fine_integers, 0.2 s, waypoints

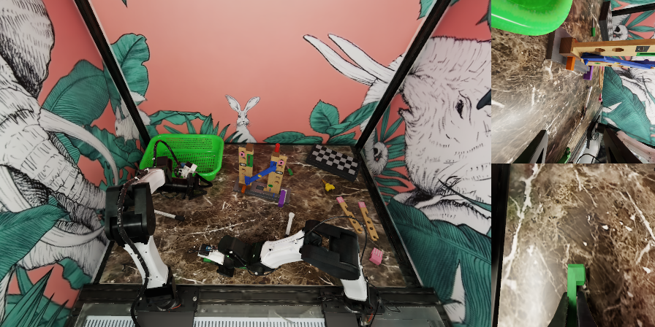R 122 168 16, 12 70 -70, 99 -16 1, 7. L 372 209 129, 19 -86 -47, 3 -47 88, 55. Camera -122 54 879, 64 0 -77, 1 -100 1
12206,16759,1623,-19087,-16318,-8103,741,37160,20895,12866,20555,1560,1807,5528

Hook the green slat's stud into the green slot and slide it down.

11212,15753,4623,-19263,-16271,-8071,0,36175,18389,13866,21236,-412,2405,3588
